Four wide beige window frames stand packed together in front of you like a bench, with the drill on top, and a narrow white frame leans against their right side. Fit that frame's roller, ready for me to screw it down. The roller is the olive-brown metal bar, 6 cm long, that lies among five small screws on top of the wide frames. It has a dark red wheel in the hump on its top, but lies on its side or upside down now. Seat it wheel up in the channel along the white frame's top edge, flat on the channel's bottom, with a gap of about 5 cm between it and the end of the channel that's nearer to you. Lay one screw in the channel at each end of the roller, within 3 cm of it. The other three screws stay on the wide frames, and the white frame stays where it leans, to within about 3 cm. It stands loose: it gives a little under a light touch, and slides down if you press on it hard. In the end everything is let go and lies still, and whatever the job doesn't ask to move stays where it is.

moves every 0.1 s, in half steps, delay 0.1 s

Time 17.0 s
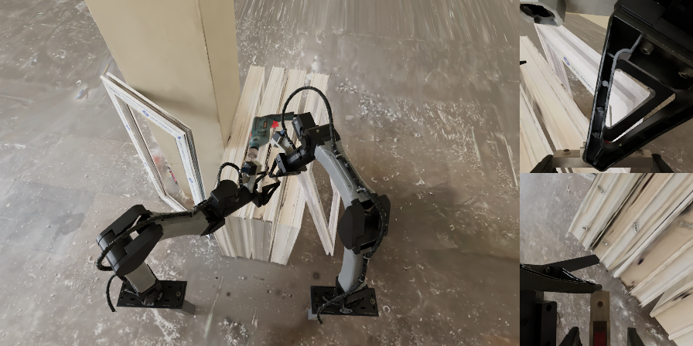C559 R510700367441581498574554540032 L510700365579512560561476425063

R498490496503500501475 L500494500
R499490498503500501489 L500494500
R503494501504502498495
R503496501503502496495
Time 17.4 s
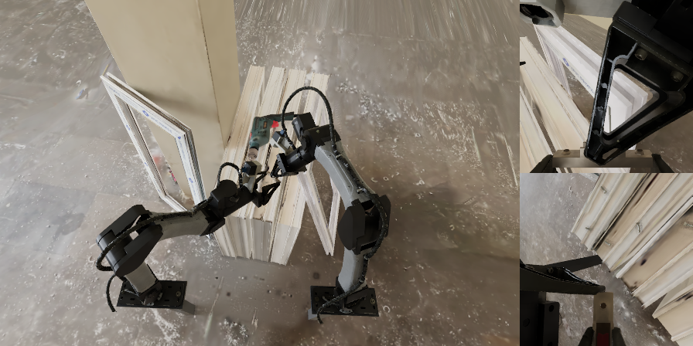C559 R510700366440580498573555540013 L510699365579512560561476424063

R503496501503502496495
R504498503
R504500503
R504500503
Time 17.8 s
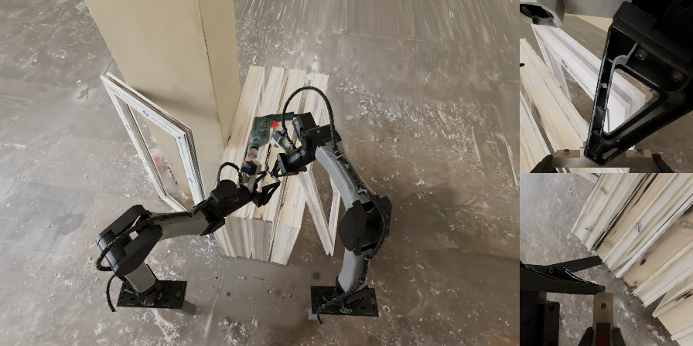C559 R510699366440580499573555540013 L510699365580511559560476424063

R502502504
hold
L500502500500498500519
L500502500500498500519
L500502500500498500513
R496496500
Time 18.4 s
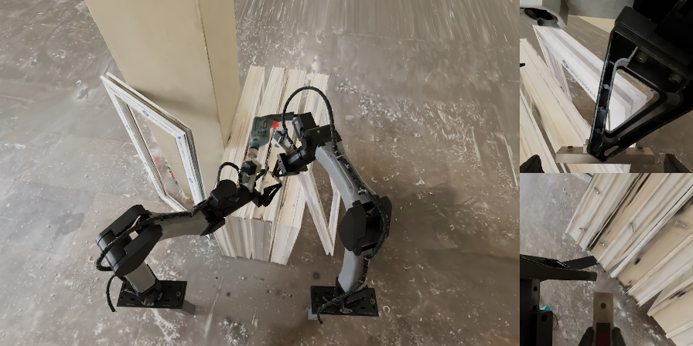C559 R511700367443582501575552540013 L510699365579511560560475424081

R495496498
R495496498
R495496498 L480498484
R495496498 L458494468
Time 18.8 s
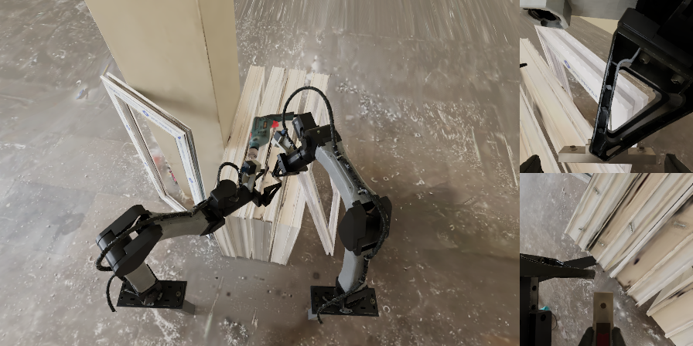C559 R511700367443582501575552540013 L509699365579511560561475425081

R495496498 L418480442497498504500
R496496497 L394468423494498506500
R503494505502502499490 L378462419491496509500
R508490511505508493490 L373470422486494512500
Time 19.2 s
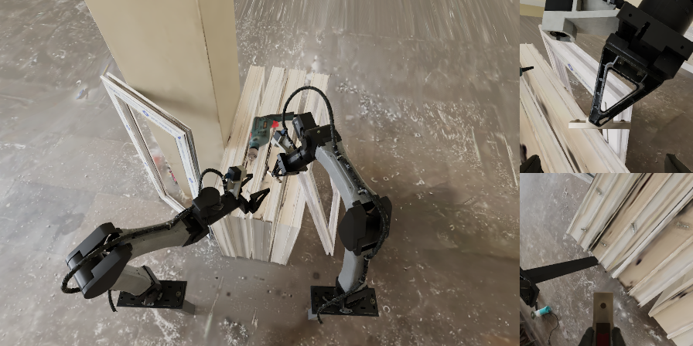C559 R511699367442581500575553540012 L497690355579508561561475425081

R520484523508516482490 L376490424481492520500
R530482534511524471490 L379510425473492526500
R541480541516532459490 L381522424469492531500
R549488544514538451490 L382524426465492533500
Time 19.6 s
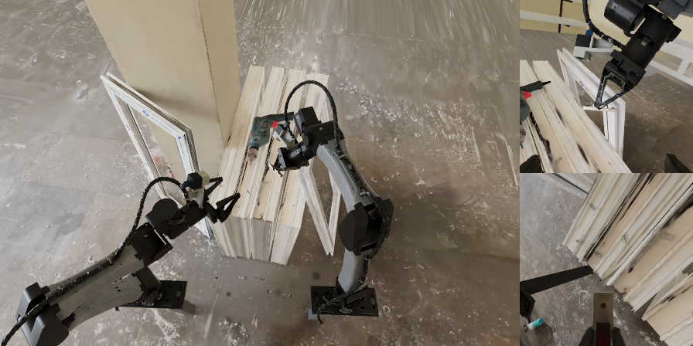C559 R512694371446584510580547538012 L475674342576504565564475427081

R555498543513542445490 L399520437466494530500
R561508544511546441490 L415520441469498526500
R563524545510550440490 L446542456469502526500
R565532544509550438490 L465548465471506523500
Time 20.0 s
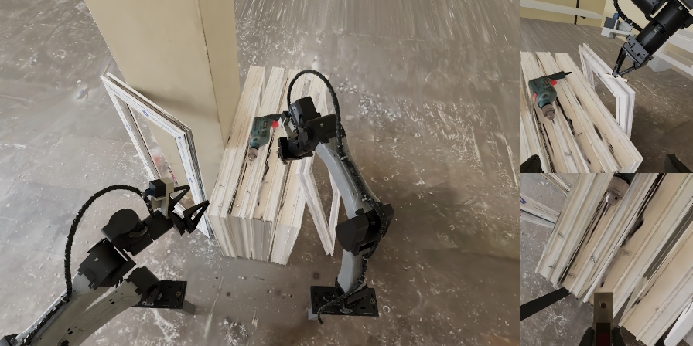C559 R517686378466589530593526528012 L457666333570512570571475434081

R564530542511552437504 L486544474478508519500
R565524544514552438490 L497534481486508512500
R565524540516552437500 L506524485491508509500
R568524536516552437490 L507516492494508506500
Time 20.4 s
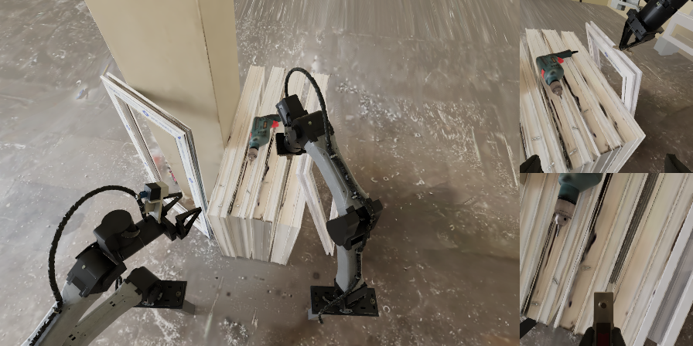C559 R522686384495591541600502508012 L453670330569522569573473437081

R567528531515548439504 L508512493496506505500
R566526528516546441500 L506510494497506504500
R572538522512538450490 L507508496497506504500
R578546521511530458490 L505506497
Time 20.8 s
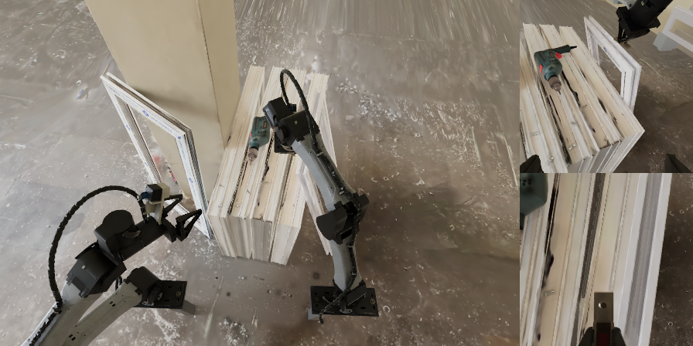C559 R528688388523586546597481487012 L453671329569524568572473436081

R571548518507520467490 L504504500
R561530519510514476490
R551498522517510486490
R544486517517508489490
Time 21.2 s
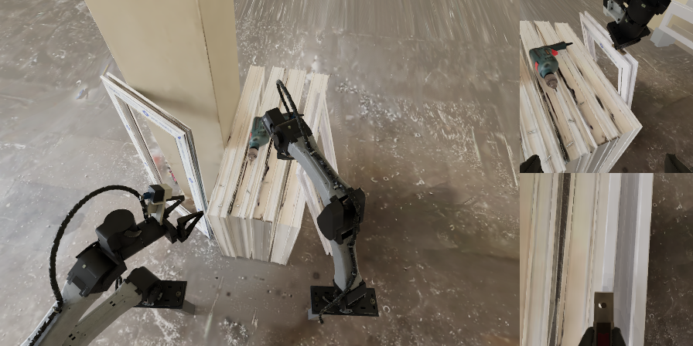C559 R534699389536583542593469481012 L454672329571526566571474434081

R532484512512506489490
R526488511508504486490
R524496507506504485490
R526496506505504484490
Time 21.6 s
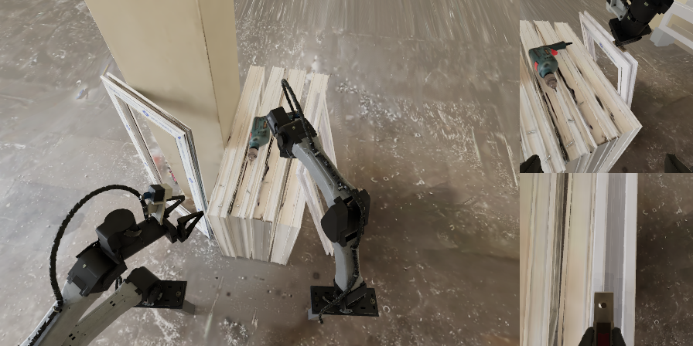C559 R536697390535582545593472478012 L454672329571526566571474434081

R528496505503504485490
R524496503502504487490
R519498501501504490490
R512500500501502493504
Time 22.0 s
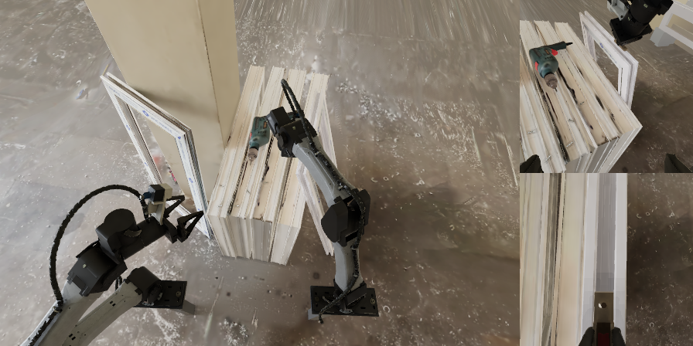C559 R538697391539580546592468477012 L454672329571526566571474434081

R506500499
R502500499499500498490
hold
hold
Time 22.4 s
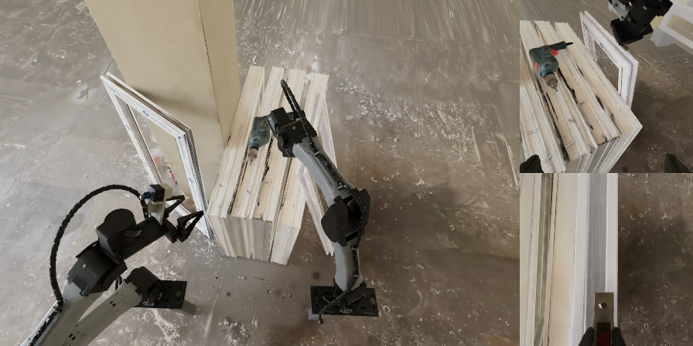C559 R539697391542578546591465477012 L454672329571526566571474435081

hold
R498508501
R497514504
R497514504
R496516505501502502504
R495516507501502502490
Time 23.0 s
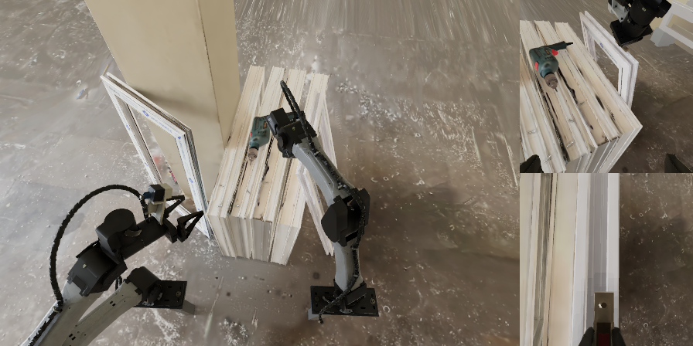C559 R539697391542578546591465477012 L454672329571526566571474435081

R497516506
R496512505
R497512504
R497512504
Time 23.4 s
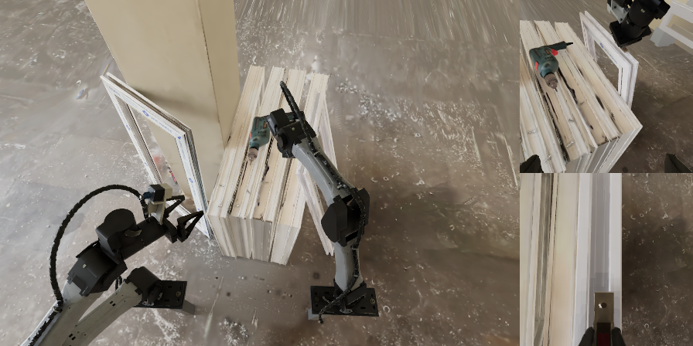C559 R539698391542578546591465477012 L454672329571526566571474435081

R497514504
R498518501
R499518498
R499516498
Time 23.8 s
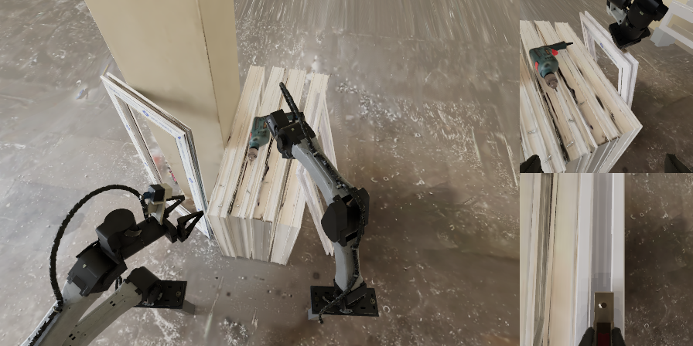C559 R539700391542579545591465477012 L454672329571526566571474435081

R498506501504502503504
R498504501502502504490
R498506501
R498506501
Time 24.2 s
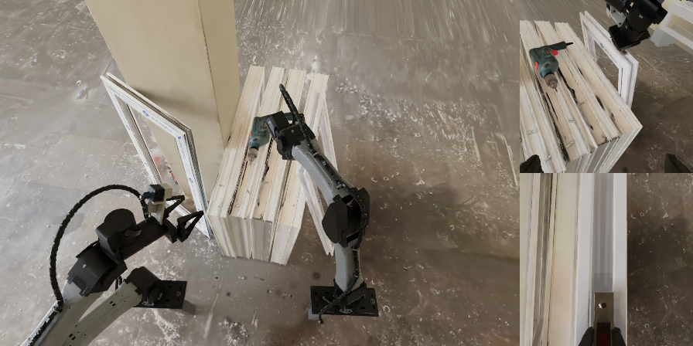C559 R539701391542578546591465477012 L454672329571526566571474435081

R498506501
R498506501
R499504498501502502504
R498504501
R497502499501500502490
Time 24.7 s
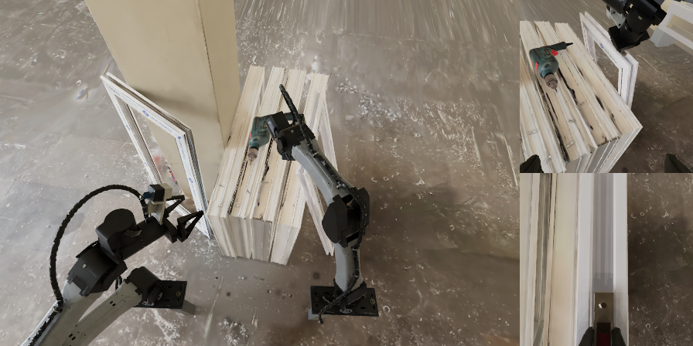C559 R539701391542578546591465476012 L454672329571526566571474434081

hold
hold
hold
hold
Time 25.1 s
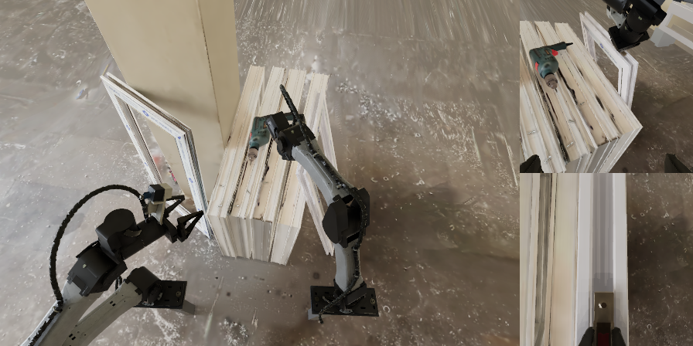C559 R539701391542578546591466475012 L454672329571526566571474434081

R499500498498498501514
R499502498498498501506
hold
hold
hold
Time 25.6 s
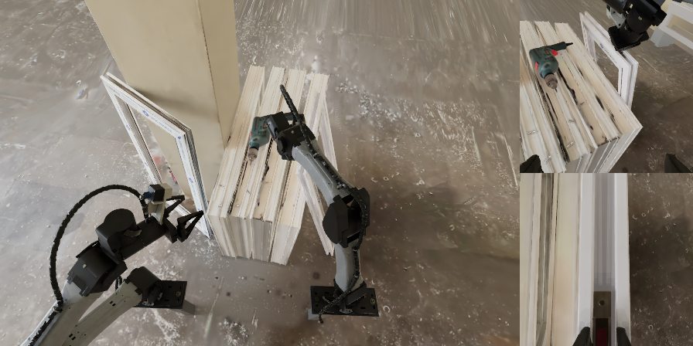C559 R539701391542578546591467475018 L454672329571526566571474434081

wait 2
R496492497
R494482497
R477460492496496502500
R460442490496492502500
R430464477489476506500
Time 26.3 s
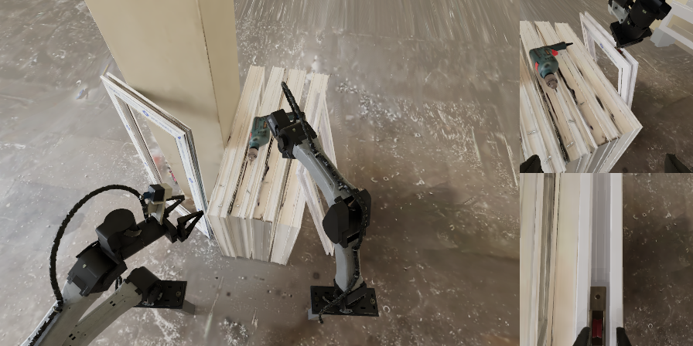C559 R538696391540579547592468476018 L454672329571526566571474434081

R402502458481460506500
R388544445472448506500
R386550446472442511500
R391554455477442517500
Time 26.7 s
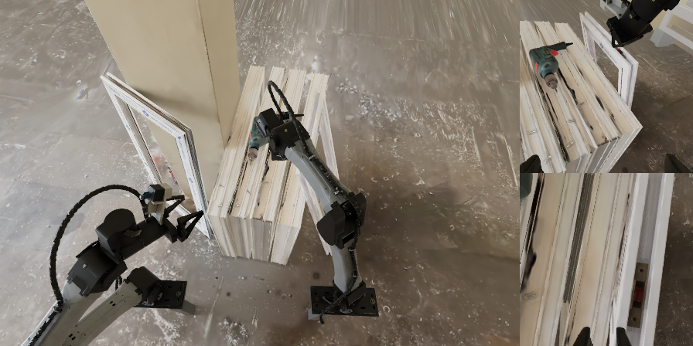C559 R525696385528584546595470495018 L454672329571526566571474434081

R391550464485442522500
R389564472487440526500
R385578477489438529500
R388594484489440529500
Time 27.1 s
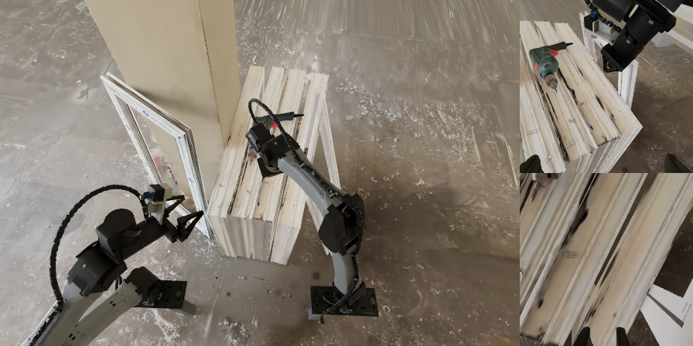C559 R513708377510592538594479525018 L454672329571526566571474434081

R390602487491440530500
R398594497495446528500
R405590502497452527500
R418582508499462523500
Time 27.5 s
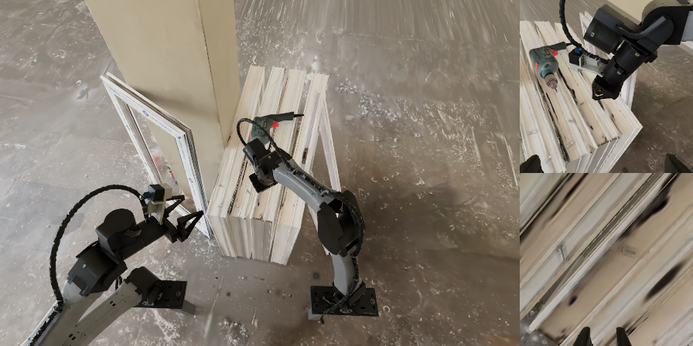C559 R502725372492595529586492550018 L454672329571526566571474434081

R430586509498468517500
R444574510500478512500
R452560513500484509500
R460542510501490506500
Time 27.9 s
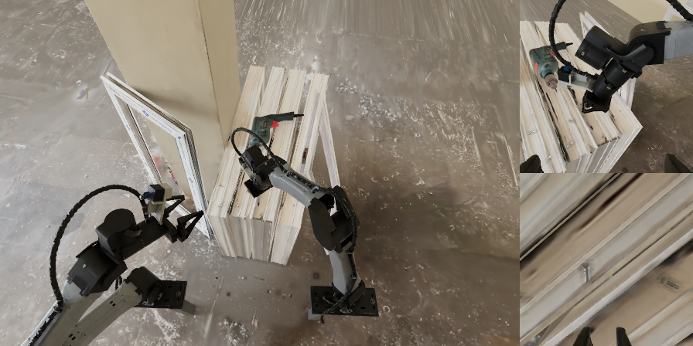C559 R496736373482595525580499561018 L454672329571526566571474434081

R467534507502492504500
R472528504501494502500
R476524502501494502500
R479524500
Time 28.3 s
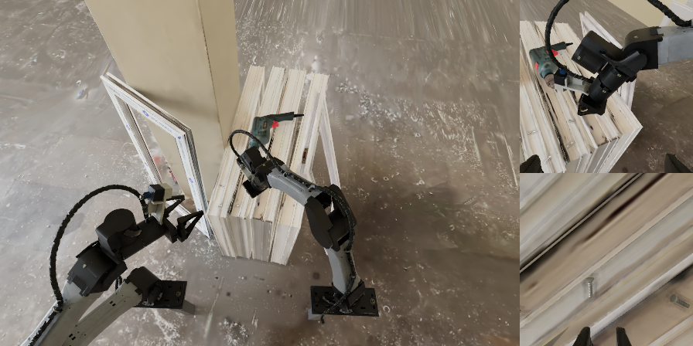C559 R494738374480594526578499562018 L454672329571526566571474434081

R481522499
R482524496
R482524496
R485520497
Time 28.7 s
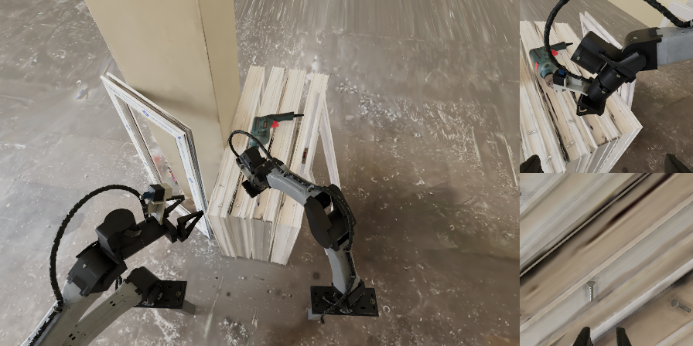C559 R493739375480594526578499563018 L454672329571526566571474434081

R490512499
R495500503
R497494504
R497494504
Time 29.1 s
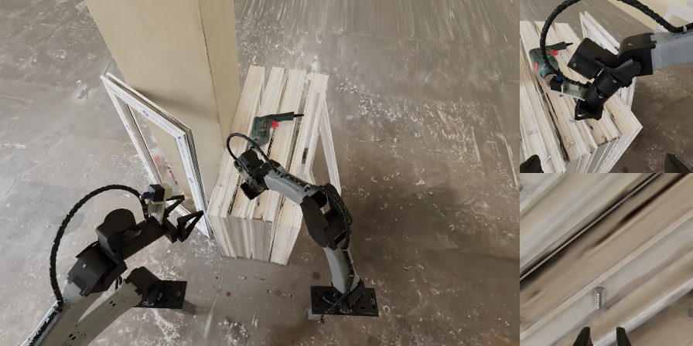C559 R491741374479595525577500564018 L454672329571526566571474434081

R499496503
R499496503
R499496503
R499496503
R499496503
R499496503
R499496503
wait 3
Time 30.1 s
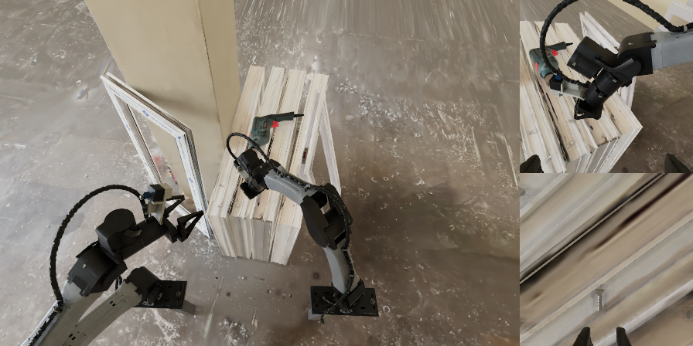C559 R491741374479594526577500564018 L454672329571526566571474434081

hold
R498512501
R494522501
R492528502
R492532502
R491528500
R491524500
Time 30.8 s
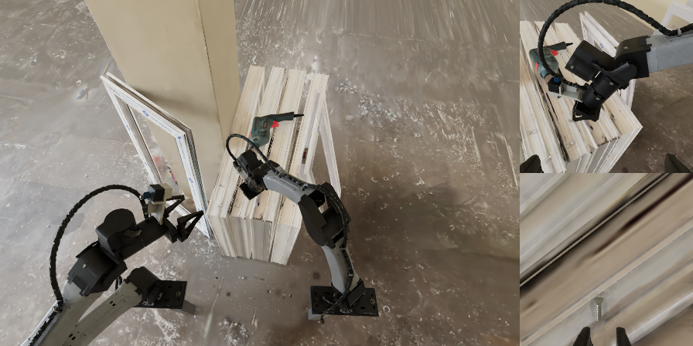C559 R490744375479594525577500564018 L454672329571526566571474434081

R491524500
R493524499
R493524499
R495518498
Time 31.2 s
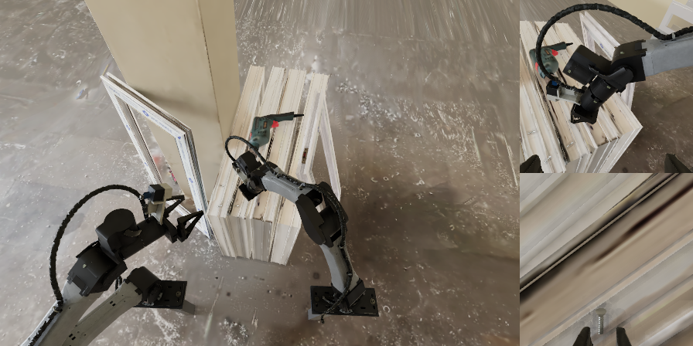C559 R489746376479594526577500564018 L454672329571526566571474434081

R496516497
R498512496
R498512496
R500512496
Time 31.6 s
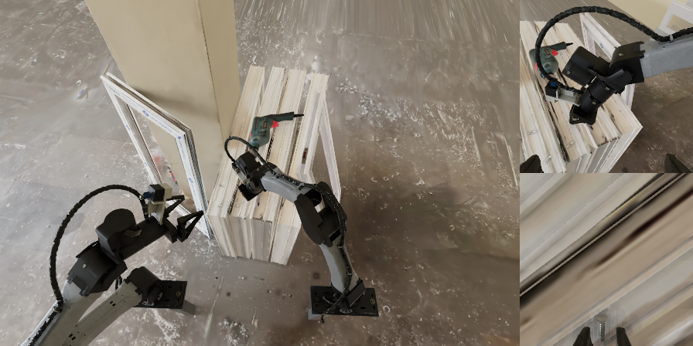C559 R489747376478594526576500564018 L454672329571526566571474434081

R500512496
R502510495
R503510496
R503508496
R504508495
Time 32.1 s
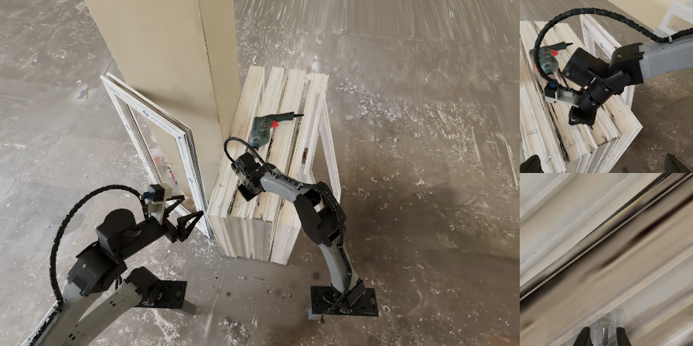C559 R488747376478594526576500565018 L454672329571526566571474434081

R504506495
R504506495
R504506495
R504506495
R504506495
R504506495
R504506495
R504506495497500499482
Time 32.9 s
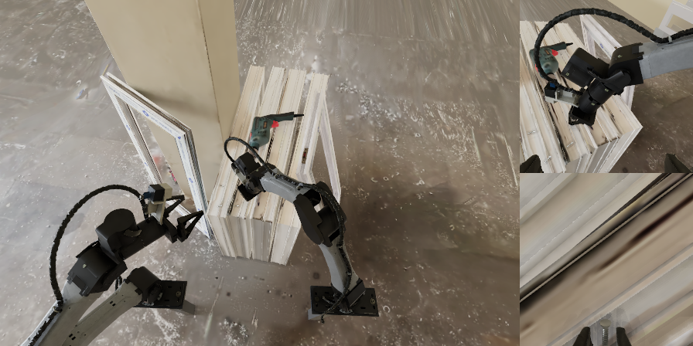C559 R488747376478594526577500564018 L454672329571526566571474434081

R504506495497500499482
R507506496498500496495
R507506496
R507506496
R507506496
R509470495
R510436492
R509436495
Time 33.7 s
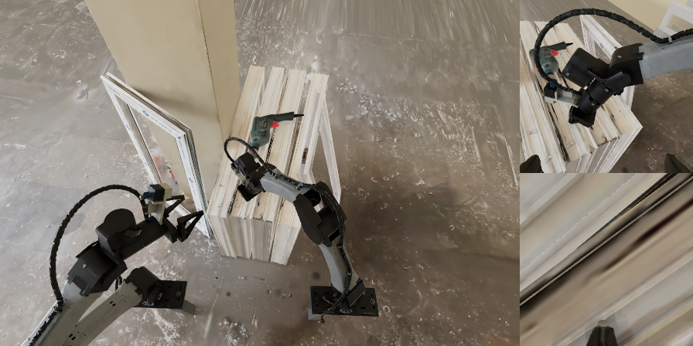C559 R488747375478594525577501564004 L454672329571526566571474434081

R503438501
R494440510507500505496
R489440517509500509496
R487440518511500508496
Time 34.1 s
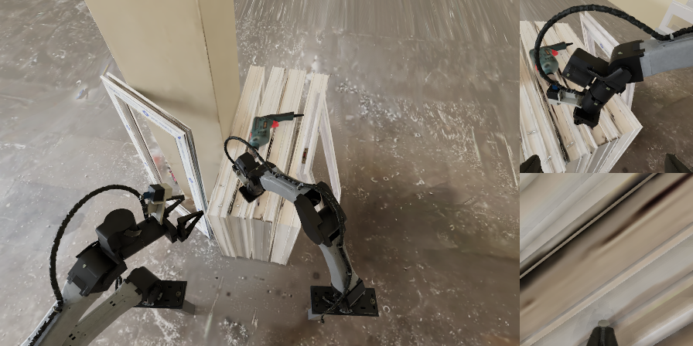C559 R491747372482596520577501564004 L454672329571526566571474434081

R486442519512500509496
R487452518512500509496
R492474511507500505496
R495494507
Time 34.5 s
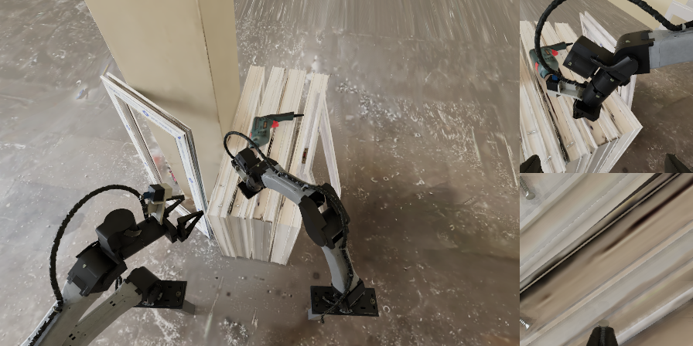C559 R489740374480595524577501564004 L454672329571526566571474434081

R498508505
R499510503
R501512502
R501512502
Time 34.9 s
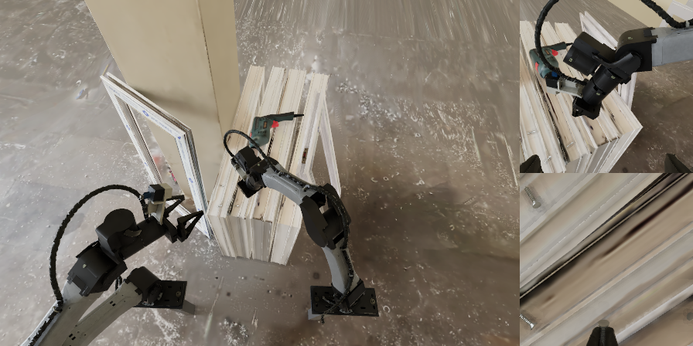C559 R489738375478594525577500564004 L454672329571526566571474434081

R500512500
R500512500
R500512500
R502512499
R502512499
R502510499
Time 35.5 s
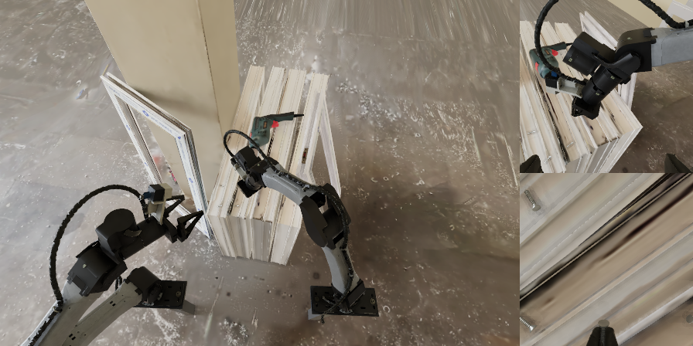C559 R489738375478594526577500564004 L454672329571526566571474434082

R501506497
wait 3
R509484500502506499497
R519470501503512496497
R536440503506522494497
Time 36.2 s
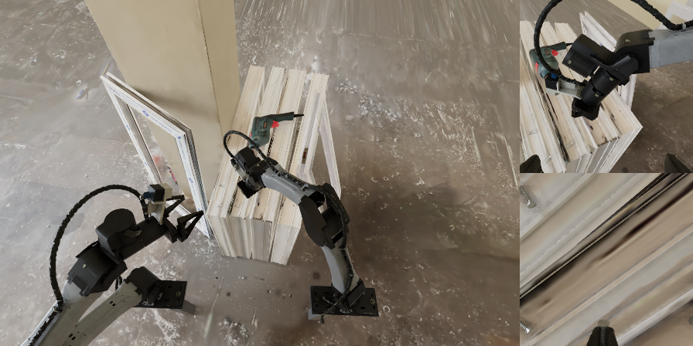C559 R489739375479594525577500564004 L454672329571526566571474434082

R552410503509532491497
R567368506517544489497
R578336510523552487497
R592330509524558485497
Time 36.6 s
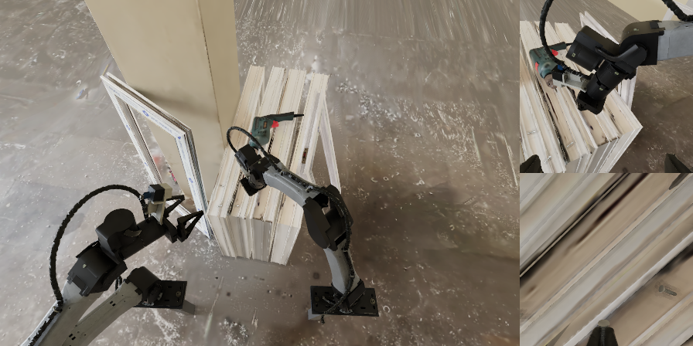C559 R495731376489595530585493553004 L454672329571526566571474434082

R602340503522562481497
R612364496518566479497
R620380489514568476497
R623392483514568476497
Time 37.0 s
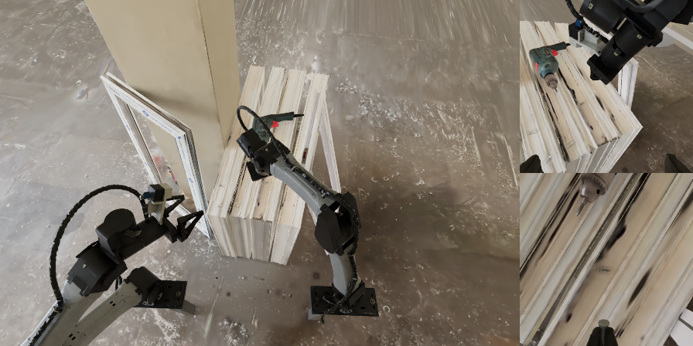C559 R505709379505590543595482526004 L454672329571526566571474434082

R625400482516568475497
R617428477514564476497
R607450475513560474497
R601480484509548479497
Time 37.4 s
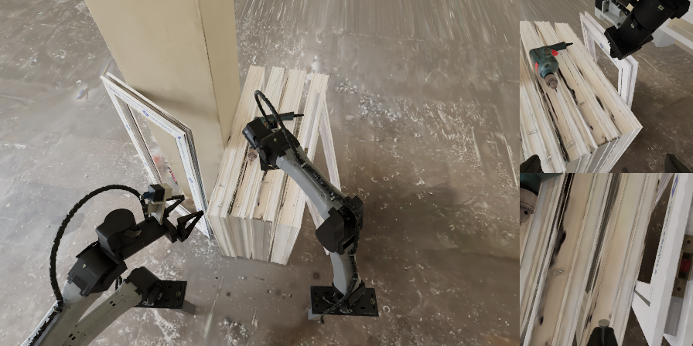C559 R518696378525585546596474495004 L454672329571526566571474434082

R596496493508538482497
R585506501506526485497
R572500502507516492497
R545480503511508499497
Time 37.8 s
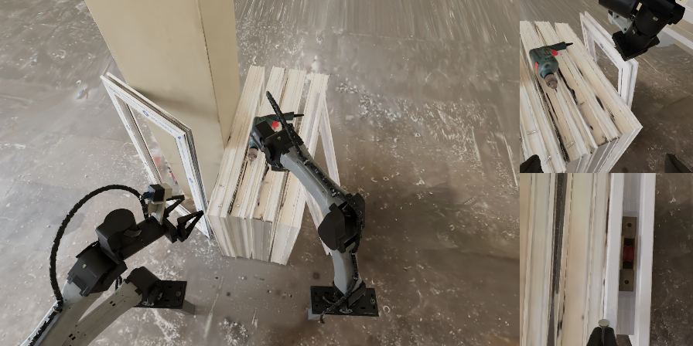C559 R530700378540583539591465480004 L454672329571526566571474434082

R533468502513504499497
R522464502512502500497
R519470497508502498497
R518474495507502496497
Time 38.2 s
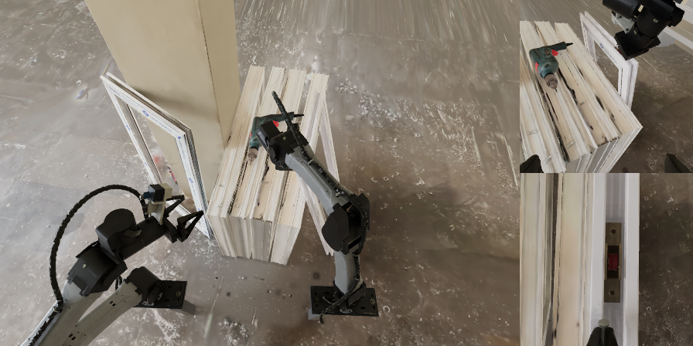C559 R533700379540582541591466477004 L454672329571526566571474434082

R519474494505502497497
R519474494505502497497
R519474494505502497497
R517476493505502497497
R513482495
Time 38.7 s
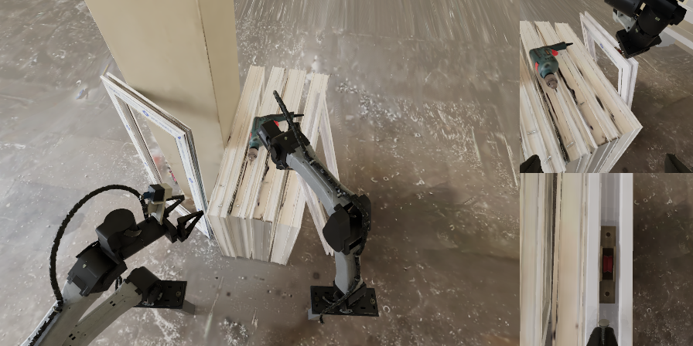C559 R534698379541581542591467476004 L454672329571526566571474434082

R509494495
R505502497
R503506496
hold
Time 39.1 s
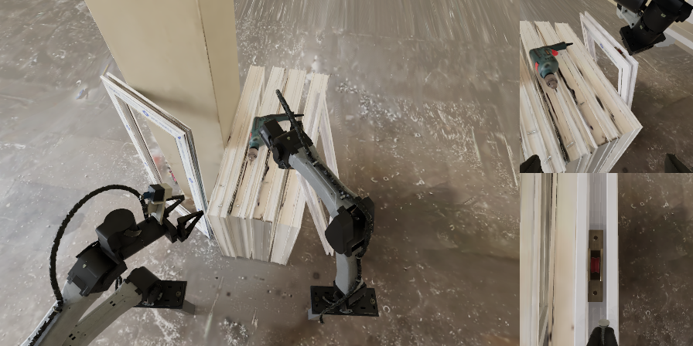C559 R535696379542580543591466475004 L454672329571526566571474434082

hold
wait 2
R500510500
R500516500
R498518501
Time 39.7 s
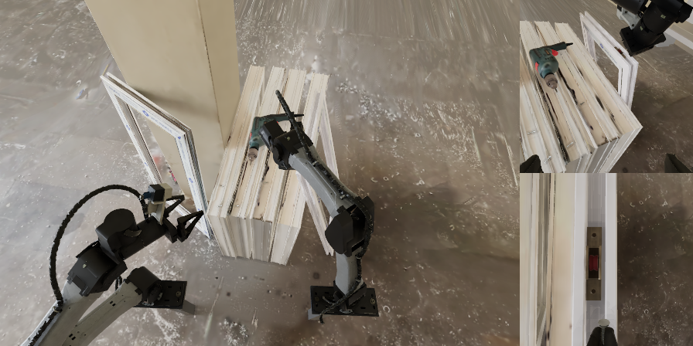C559 R536697378542580542590465476004 L454672329571526566571474434082

R496510505
R495506507505500504497
R493504508507500505497
R493502508507500505497
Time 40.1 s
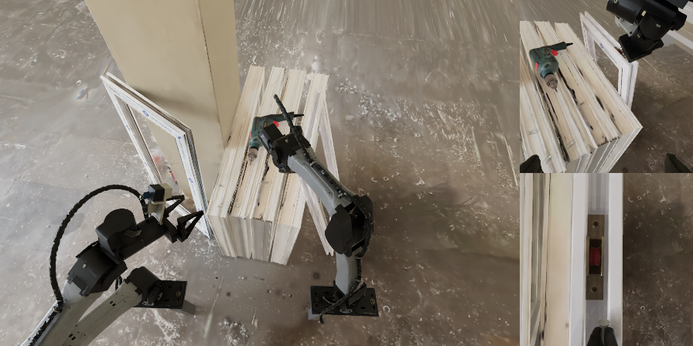C559 R536701377544581540590463477004 L454672329571526566571474434082

R495498507507500505497
R495498507505500504497
R494498506
R494498506
